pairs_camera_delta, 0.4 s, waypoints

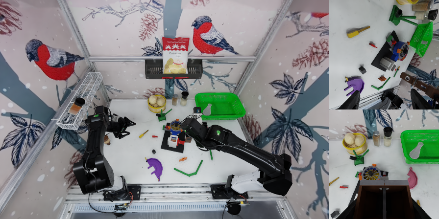R 153 80 722, 0 -26 97, 100 0 0, 66. L -203 115 798, 63 19 76, 55 -80 -26, 69. Camera 901, 1 -65 -76

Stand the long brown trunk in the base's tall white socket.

R: position x=-131 y=+3 z=-12 rotation rx=+3.3 ry=+0.0 rz=+0.3 grip=-41 | L: position x=+10 y=-7 z=+10 rotation rx=-26.7 ry=+5.4 rz=-19.4 grip=-1
